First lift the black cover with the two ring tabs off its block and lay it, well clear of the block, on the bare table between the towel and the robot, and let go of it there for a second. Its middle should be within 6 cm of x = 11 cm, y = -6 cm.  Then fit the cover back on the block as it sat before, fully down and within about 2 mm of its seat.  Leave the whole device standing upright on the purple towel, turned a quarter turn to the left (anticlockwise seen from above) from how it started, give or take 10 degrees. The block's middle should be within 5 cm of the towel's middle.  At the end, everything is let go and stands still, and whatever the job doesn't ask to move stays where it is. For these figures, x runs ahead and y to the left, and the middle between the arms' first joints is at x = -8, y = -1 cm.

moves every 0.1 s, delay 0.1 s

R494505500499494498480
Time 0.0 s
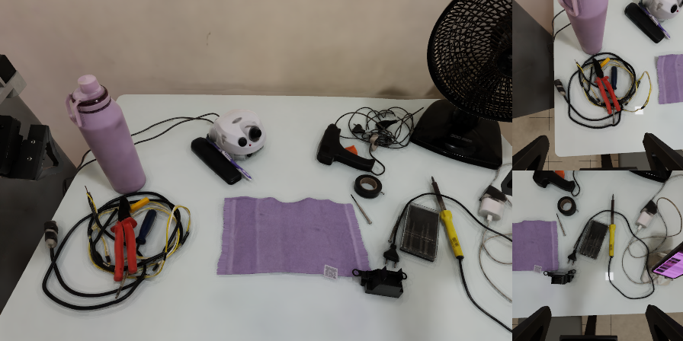C547 R601584322502590544600502492092 L425582331504588548600498495092

R489510500498489496480
R483517500497482493489
R480518500497477490500
R479517499498474489500
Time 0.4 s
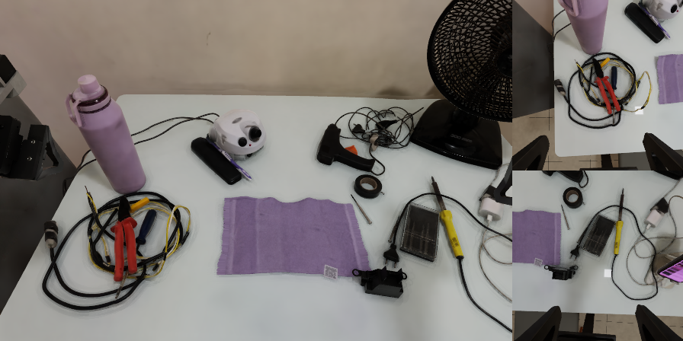C547 R597588322499592540600500503073 L425582331504588548600498495092

R481515499499473488500
R482515499500473488500
R482516500500473488500
R481517500500472488500
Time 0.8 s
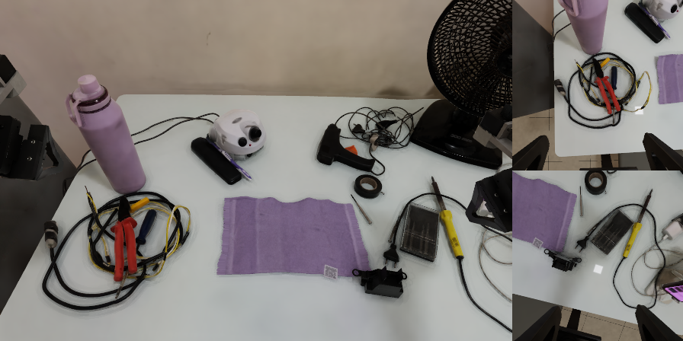C547 R589595321496594535596493529073 L425582331504588548600498495092

R481517500500472489500
R482516500501472489500
R482516500501472490500
R481516500501472490500
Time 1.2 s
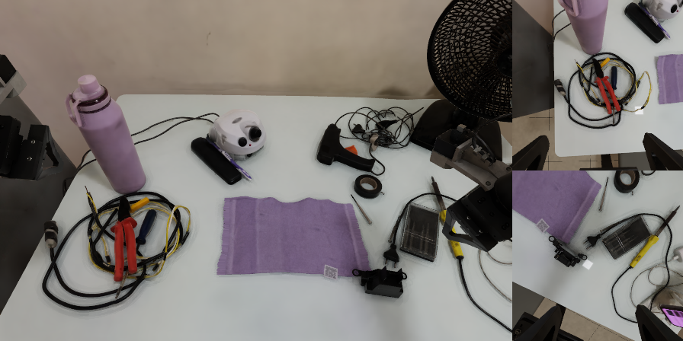C547 R582603321495595530583487554073 L425582331504588548600498495092

R481517500501471491500
R481519501500471491500
R482522501500471491500
R482528501499471491500
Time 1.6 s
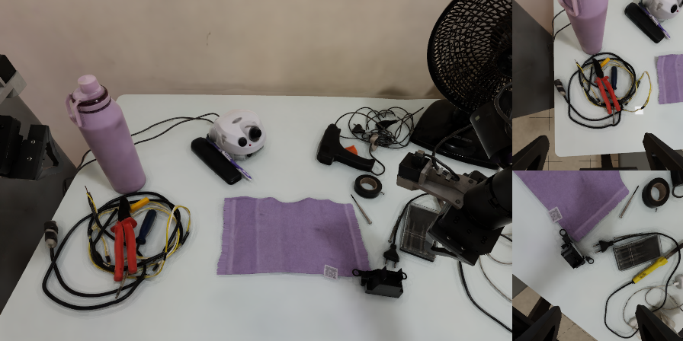C547 R575609320493596528564483575073 L425582331504588548600498495092

R483534501498471491500
R486538502498473491500
R489535503499477492500
R492530504500481493500
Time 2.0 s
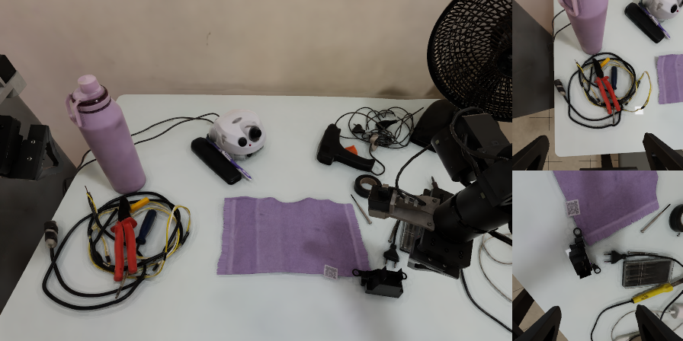C547 R570619319493597523541482589073 L425582331504588548600498495092

R494523504501484495500
R495520504501487496500
R496517502500489496500
R497515501499491496500
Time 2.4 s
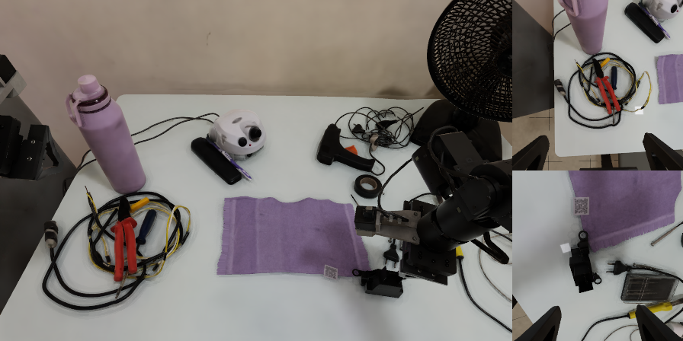C547 R568627320493597522528480594073 L425582331504588548600498495092

R498514500499492496500
R499513499499493496500
R499513498498493497500
R499513498498493497500
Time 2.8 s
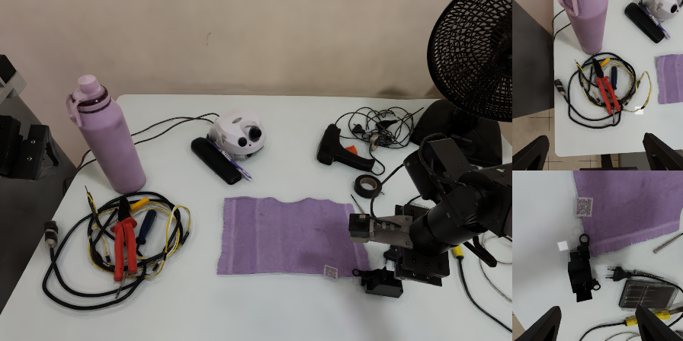C547 R567630321493597522522480595073 L425582331504588548600498495092

R499512498498494497500
R499509497498495497500
R500507497498496498500
R501505497498497498500
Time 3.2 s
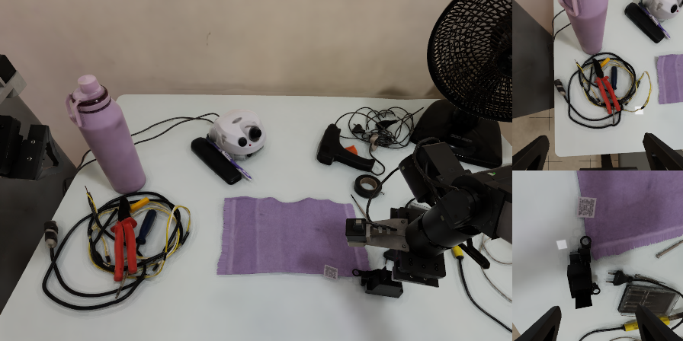C547 R566632321493597522519479596073 L425582331504588548600498495092

R501505496498497498500
R502505495498497498500
R502505495498497498500
R501505496498498498500
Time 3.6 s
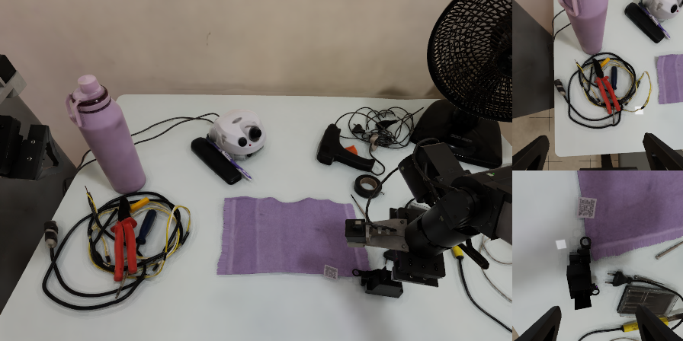C547 R566632321494597522517480596073 L425582331504588548600498495092

R501503498
R500502498
R500501498
hold
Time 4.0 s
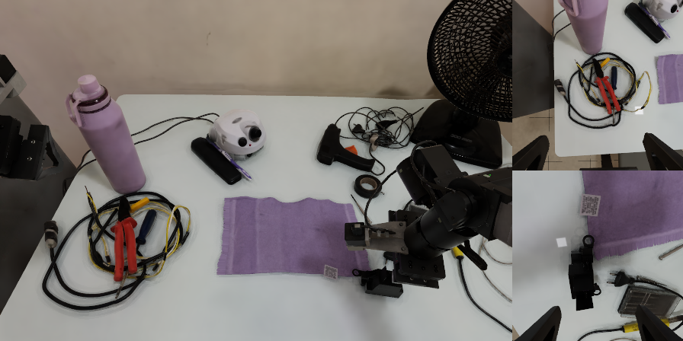C547 R567633321494598521516480597073 L425582331504588548600498495092

hold
hold
R502508498495501499500
R503516497492501498500
R503522496489502497500
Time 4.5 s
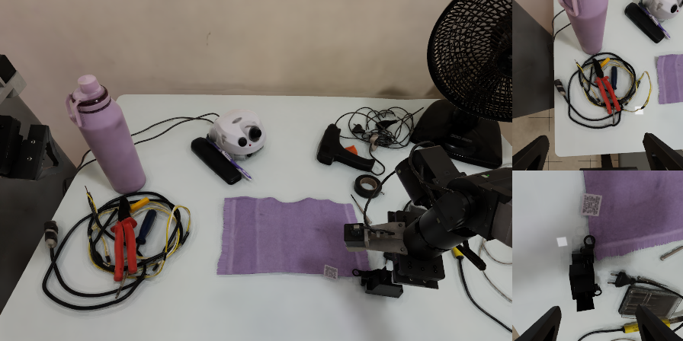C547 R567634320495598519515482597073 L425582331504588548600498495092

R503521496489502497500
R503516497491502498500
R503510498493502499500
R503507498495502499500
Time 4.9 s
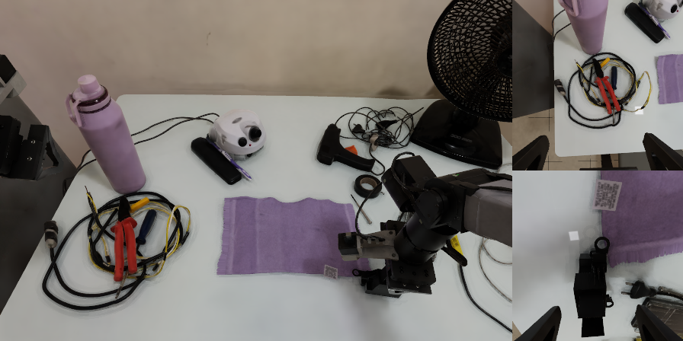C547 R567643319498600507515493599073 L425582331504588548600498495092

R502505499496502499500
R502505498496502499500
R502506498495502499500
R502506498495502499500
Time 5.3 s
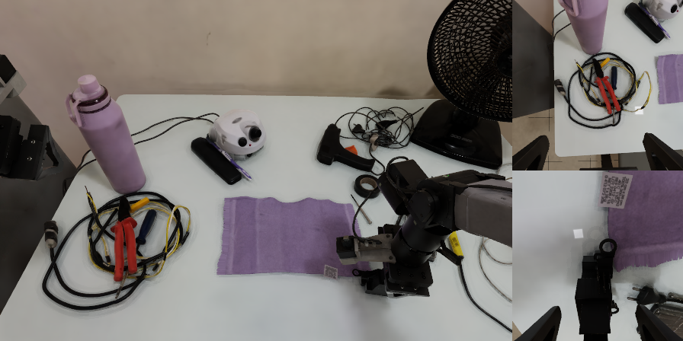C547 R567645318499600503515497599073 L425582331504588548600498495092

R502506499496502499500
R501502500497502500500
R501499500
R501498501
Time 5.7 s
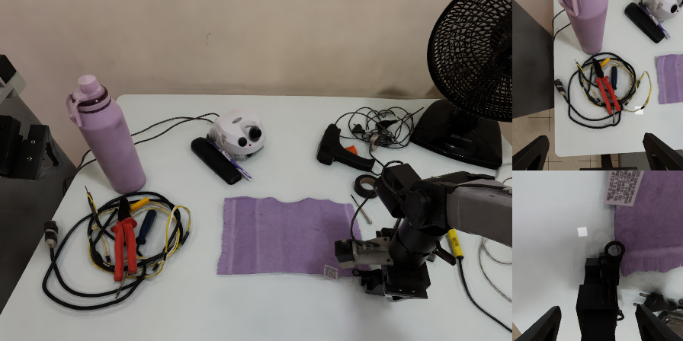C547 R567647318500600500515500599073 L425582331504588548600498495092

R501497501
R501497501
R501497501
R501497501
R502497501
R502497502
R501497501
hold
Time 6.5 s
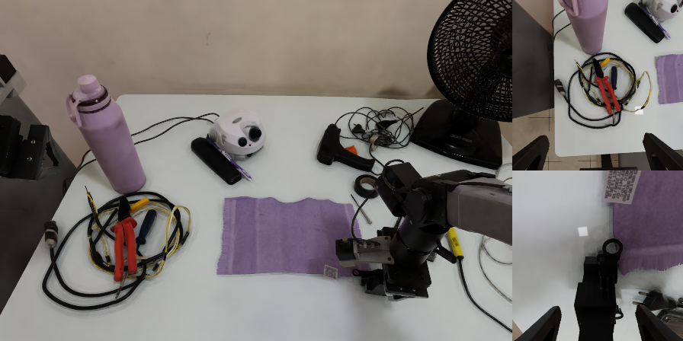C547 R568647318500600500516500599073 L425582331504588548600498495092

hold
hold
hold
hold
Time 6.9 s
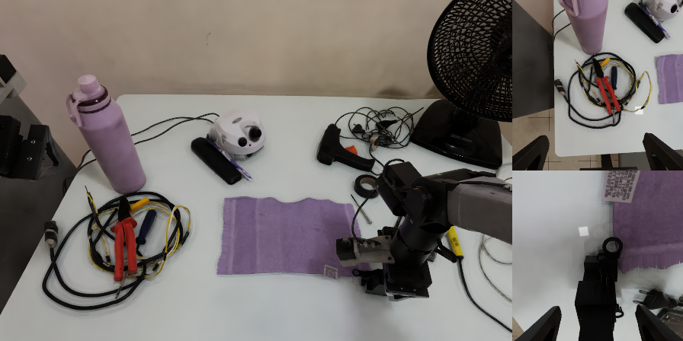C547 R568647318500600499516501599073 L425582331504588548600498495092

hold
R500500501501500500460
R500500501501499500460
R500500501501499500460
R500500501501499500466
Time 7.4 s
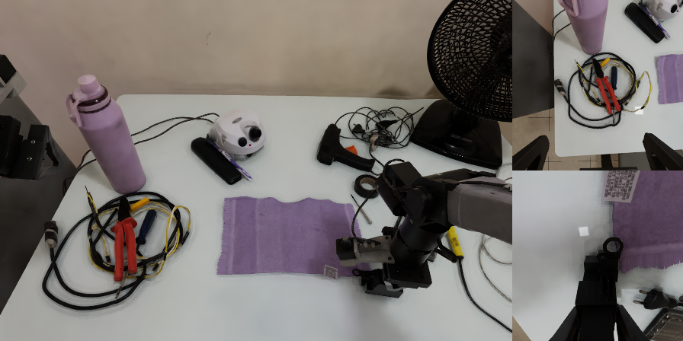C547 R568647318500600499517501599033 L425582331504588548600498495092

R500500501501499500470
R500500501501499500470
R499500501501500500470
R500494500
R500487499
R500481498
R500475498
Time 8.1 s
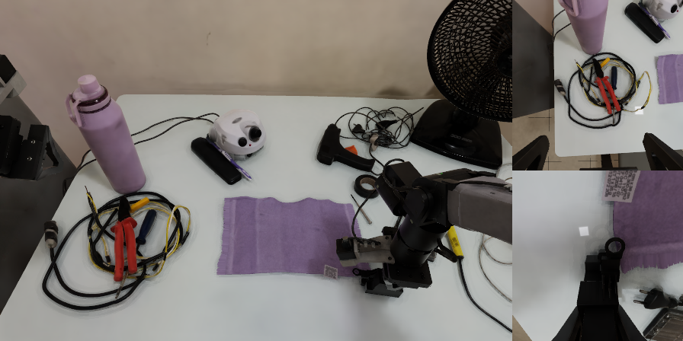C547 R568646318501600499517501599031 L425582331504588548600498495092

R500466498
R500460498
R488462493501500499490
R476468485502500498490
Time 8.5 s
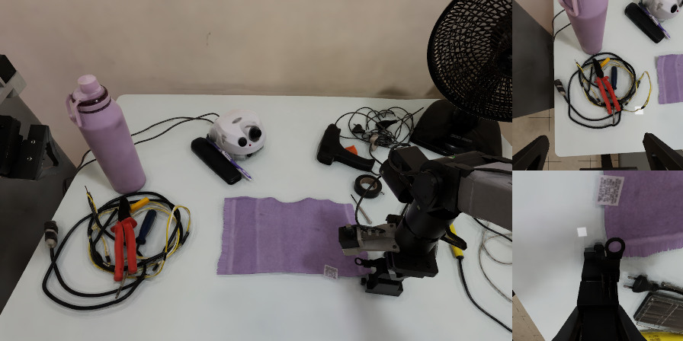C547 R567637320500600501517499599031 L425582331504588548600498495092

R473476480502500498490
R469487478504501497490
R468495481506503497490
R464501482508504497490
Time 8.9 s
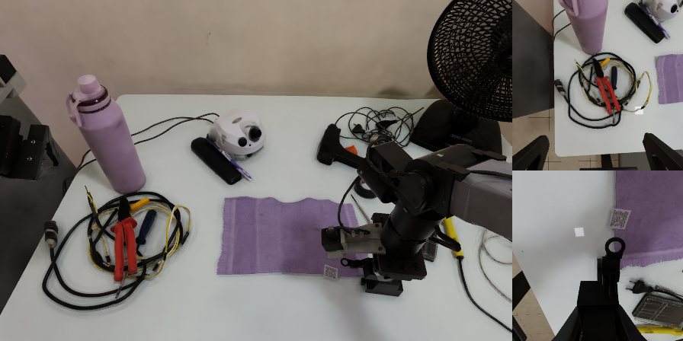C547 R556631314502600505512495599031 L425582331504588548600498495092

R474504486506505498490
R476507488507506498490
R472507490509506498490
R464509487511505498490
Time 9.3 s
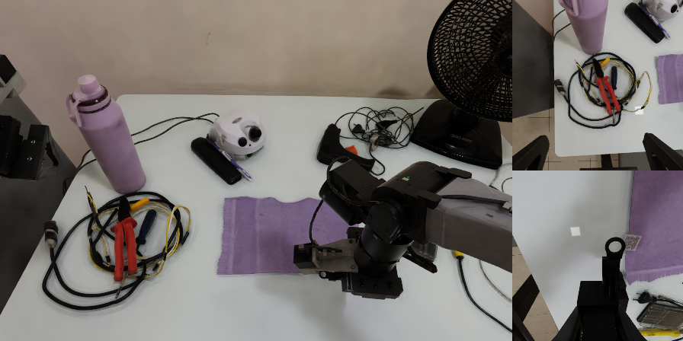C547 R547632310505599509512490599031 L425582331504588548600498495092

R472509490509504499490
R474513492508506498490
R472516493508506497490
R464518490509505496490
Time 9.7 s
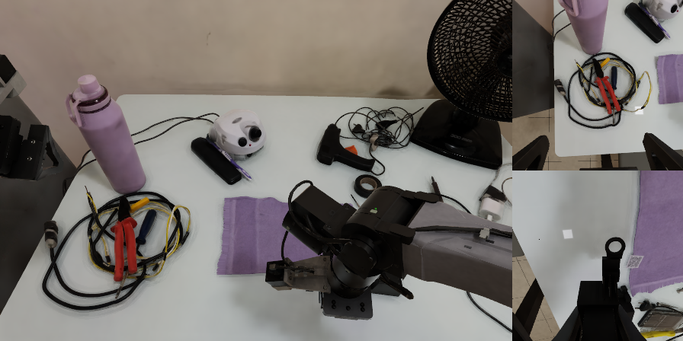C547 R536634304507598518511482598031 L425582331504588548600499495092

R471513493508504498490
R476517499508505500490
R479520504509506502490
R479525504508505501490
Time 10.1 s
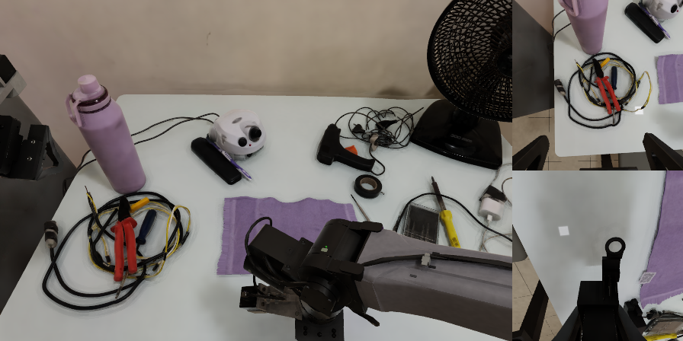C547 R528639301510597522512477597031 L425582331504588548600499495092

R485521502506503501490
R494521502504503500490
R499521503503502500490
R501523502503502500490
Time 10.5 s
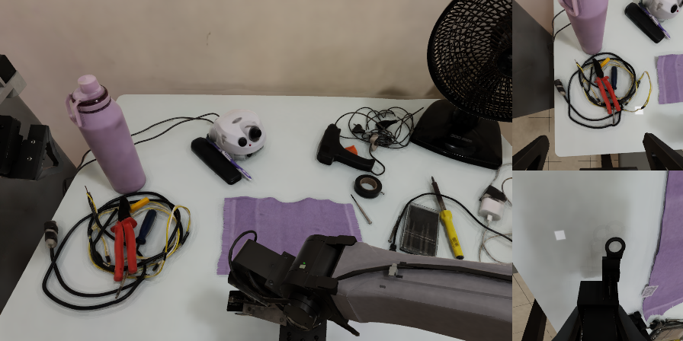C547 R524644301510596525513474596031 L425582331504588548600499495092

R501523502
R500520502
R499515502
R500514502
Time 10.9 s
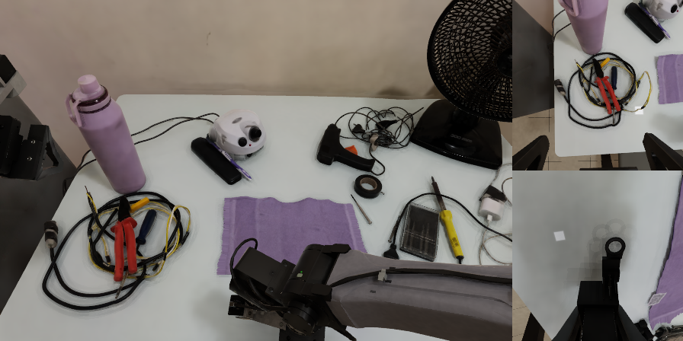C547 R524649301509596525514473595031 L425582331504588548600499495092

R501515501
R502517501
R503517500
R503514500
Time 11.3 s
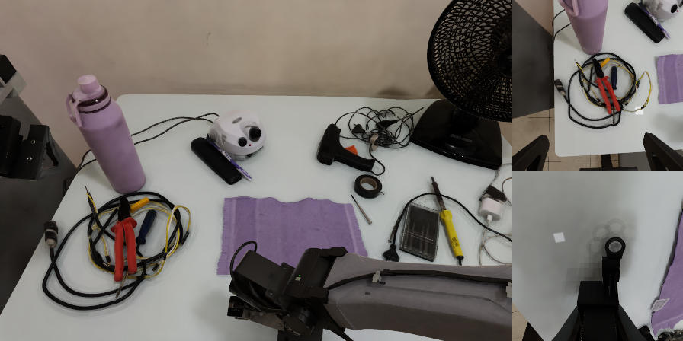C547 R524651301509596526514473595031 L425582331504588548600499495092

R502510500
R502508501
R503508500
R503508500
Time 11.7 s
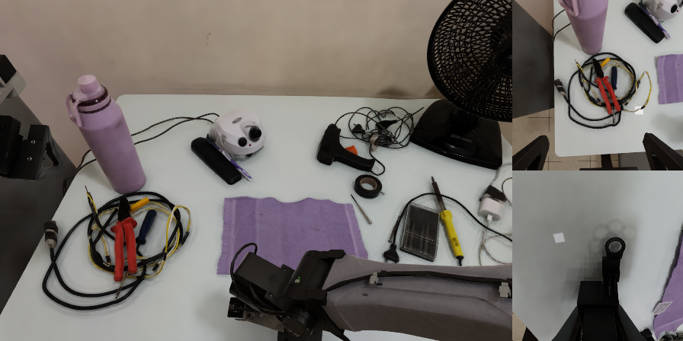C547 R524652301509596526514473595031 L425582331504588548600499495092

R503508500
R503507500
R501504500
hold
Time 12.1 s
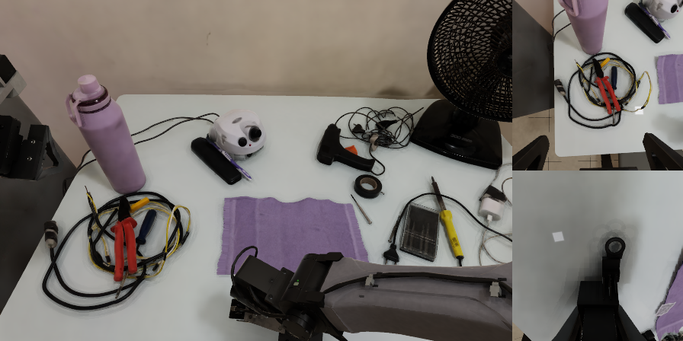C547 R525653301510596527514472595031 L425582331504588548600499495092

hold
hold
R500501499499500499519
R501501499499500499519
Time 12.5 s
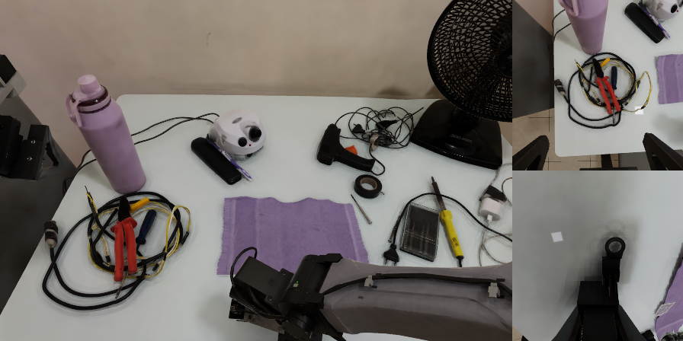C547 R524653301510596527514471595031 L425582331504588548600499495092

R500501499499500500518
hold
R499498500
hold
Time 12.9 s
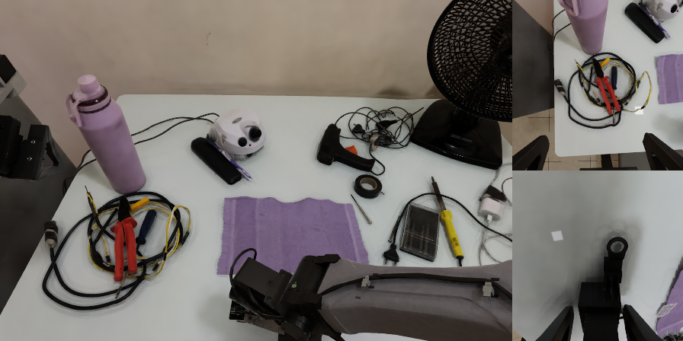C547 R525654301511596527514472595049 L425582331504588548600499495092

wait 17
R500499500500500500460
R500498500500500500460
R500498500500500500470
R500499500500500500470
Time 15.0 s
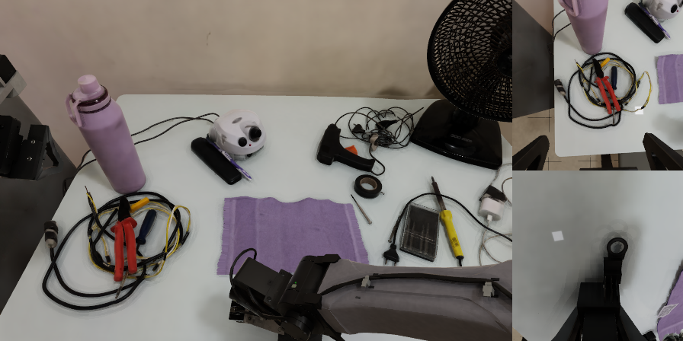C547 R524654301511596526514472595031 L425582331504588548600499495092

R500499500500500500470
R500486500
R500474500
R503456503
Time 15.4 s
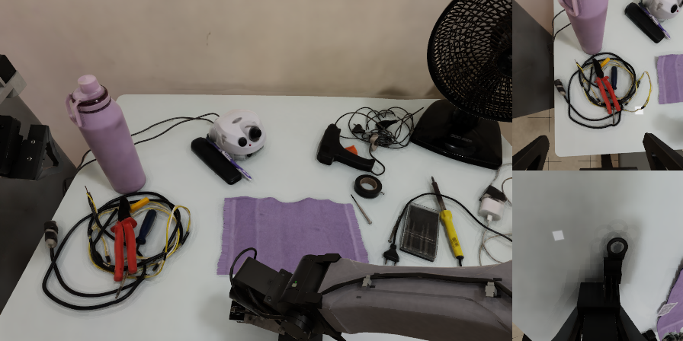C547 R524651301511596526514472595031 L425582331504588548600499495092

R509446504499501500490
R524455506495500500490
R539469509492500499490
R546484509490499497490
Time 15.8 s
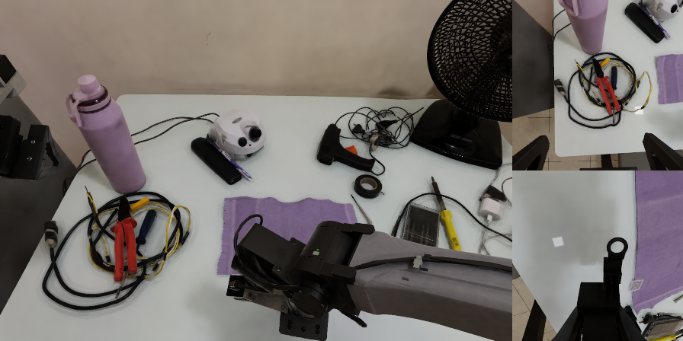C547 R525636304506596527518472594031 L425582331504588548600499495092

R545493508489497498490
R542499507488495499490
R542502509487494500490
R530506503490494500490
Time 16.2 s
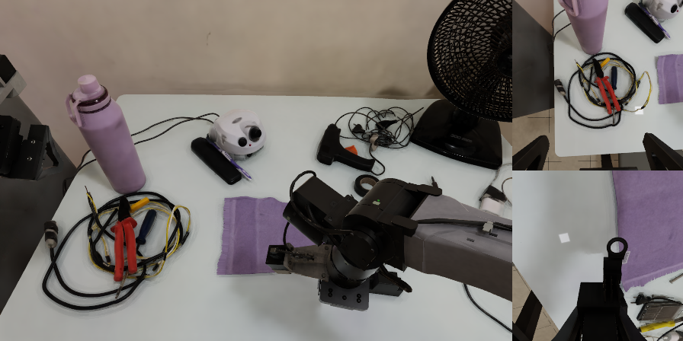C547 R540630310506598520521479595031 L425582331504588548600499495092

R529507501489493500490
R531506502489493501490
R539505506488494502490
R529505504491495502490
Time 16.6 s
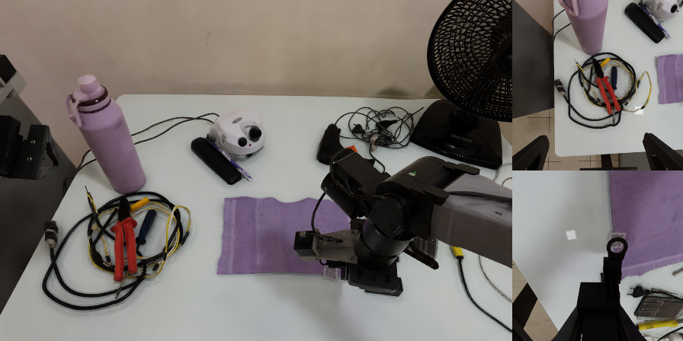C547 R550630314504599512521487597031 L425582331504588548600499495092

R525507503491493503490
R522509503491493503490
R525510505491495503490
R517510503493495502490
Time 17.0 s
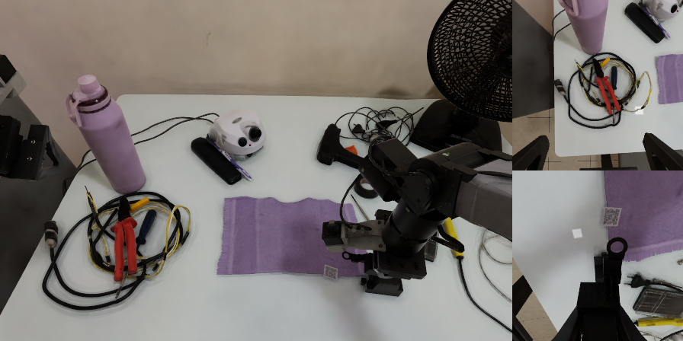C547 R561630317502600506520493598031 L425582331504588548600499495092

R507516501494495501490
R502521499495495501490
R502525500495497501490
R503524499495498501490
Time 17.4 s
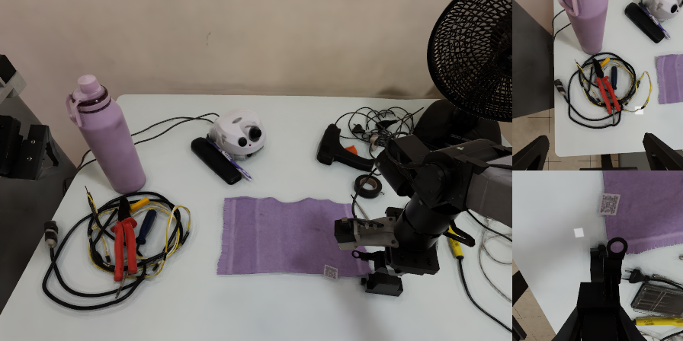C547 R564631317501600505518495598031 L425582331504588548600499495092

R503524500496498501490
R504522500496498501490
R505522500496498500490
R505522500496499500490
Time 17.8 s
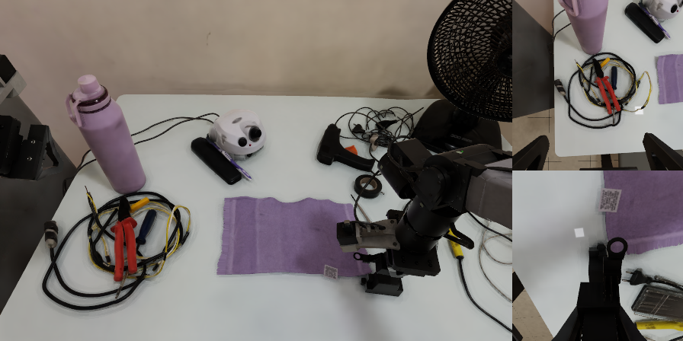C547 R566633318500600504517496598031 L425582331504588548600499495092

R505523499496499500490
R506523499496499500490
R505521499496499500490
R502519499496498501490
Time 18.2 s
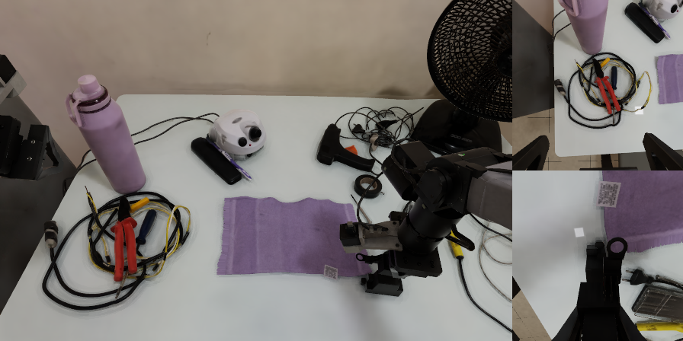C547 R567635318500600504517496598031 L425582331504588548600499495092

R501518498496498500490
R500518497496498500490
R500518497496499500490
R500517497496499500490
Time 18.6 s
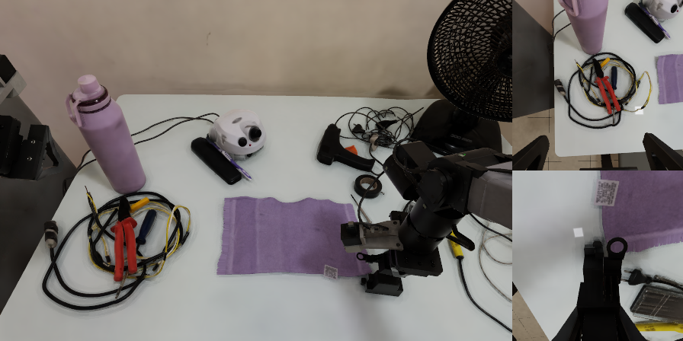C547 R568636319500600504517496599031 L425582331504588548600499495092

R500514497496499500490
R500507499
R500502500
hold
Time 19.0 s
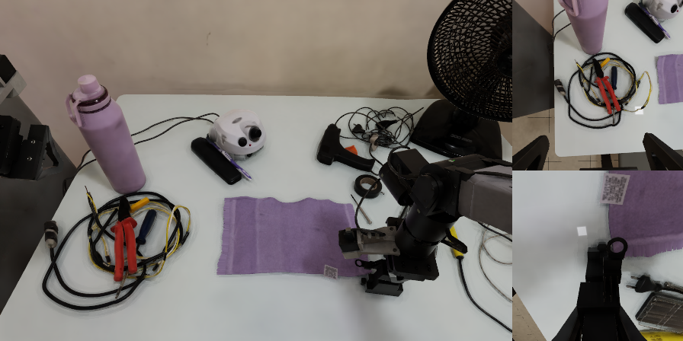C547 R568639318500600501516499599031 L425582331504588548600499495092

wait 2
R501501499
R501502500499501500490
R502503500
R502503500
R501502501
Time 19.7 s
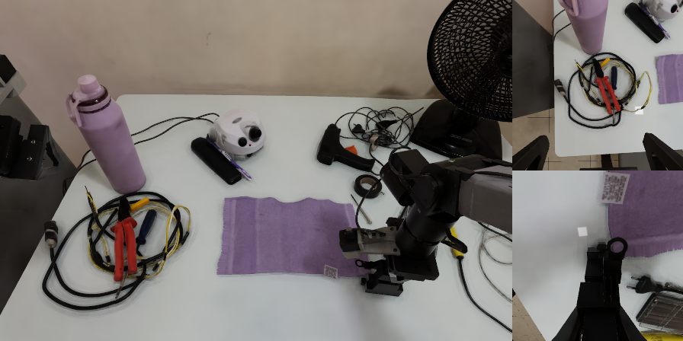C547 R568640318500600500516500599031 L425582331504588548600499495092

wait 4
R500500500499499500490
R500501500
R500501501
R500501501500498500490
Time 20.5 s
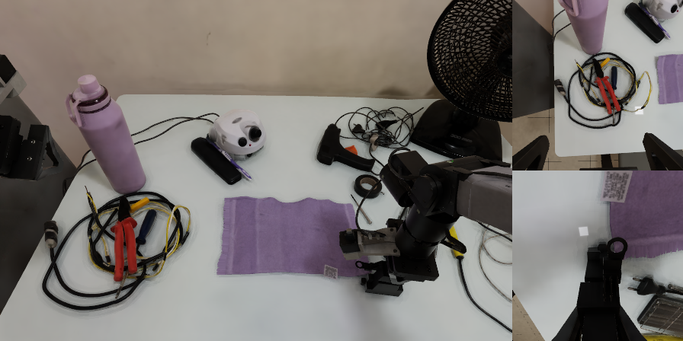C547 R568641318500600499516501599031 L425582331504588548600499495092

hold
hold
hold
hold
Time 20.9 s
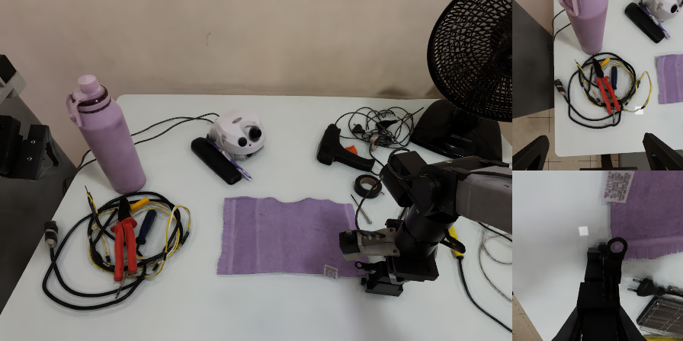C547 R568641318500600499514501599031 L425582331504588548600499495092

R500502500499500500490
R500504499498500499490
R500506498
R500506498497500499490
R500505498
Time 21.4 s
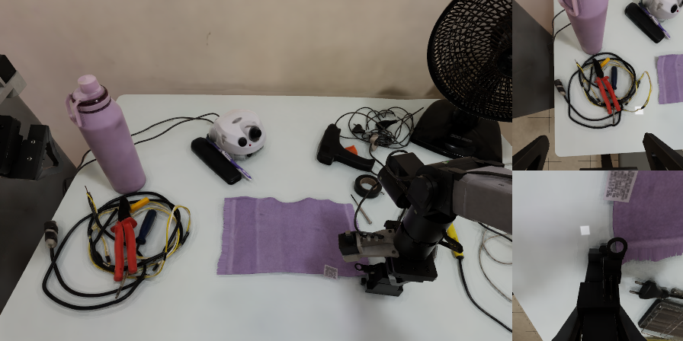C547 R568642318501600497514503599031 L425582331504588548600499495092

R500507498497500499490
R500507499
R500508500500499500490
R500506500
